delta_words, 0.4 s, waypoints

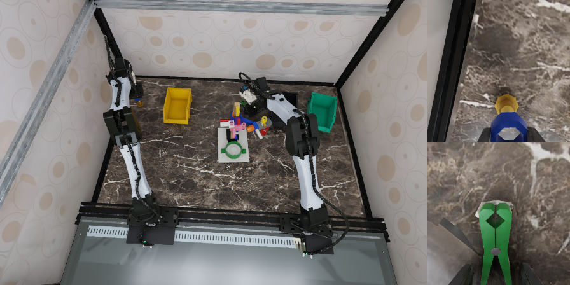R 172 961 687, -25 90 36, 82 0 58, 44. L -386 904 736, -8 92 37, 98 1 19, 32. Camera 978, 0 89 47, 100 0 0

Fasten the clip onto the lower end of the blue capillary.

R near 1 tipaway 0 close 44 L down 8 away 4 tipaway 1 close 32
